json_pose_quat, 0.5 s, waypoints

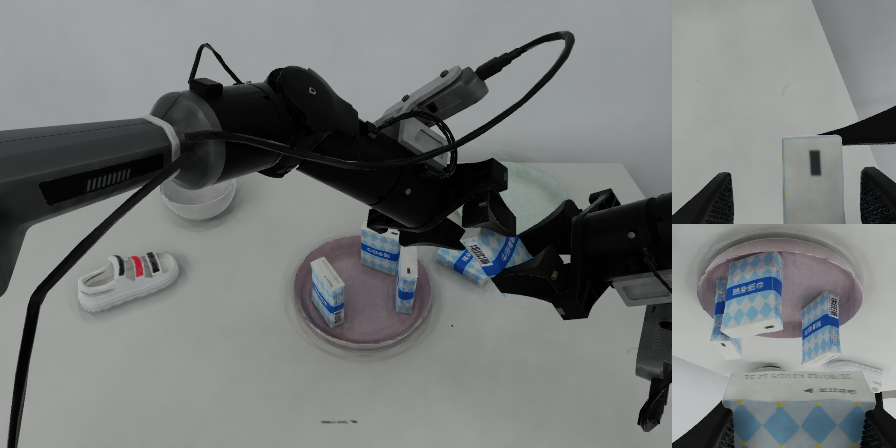R 316 -146 179, 38 60 -71, -85 52 -1, 47. L 336 -109 202, 9 -78 -61, -37 -60 71, 54. Camera 15 26 527, 71 0 -70, 0 -100 0
{"right": {"position": [0.316, -0.146, 0.179], "rotation": [0.336, -0.453, 0.806, 0.181], "gripper": 0.047}, "left": {"position": [0.336, -0.109, 0.202], "rotation": [0.422, 0.886, -0.150, 0.121], "gripper": 0.054}}

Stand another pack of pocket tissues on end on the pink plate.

{"right": {"gripper": 0.028}, "left": {"position": [0.335, -0.114, 0.203], "rotation": [0.423, 0.883, -0.157, 0.126], "gripper": 0.013}}
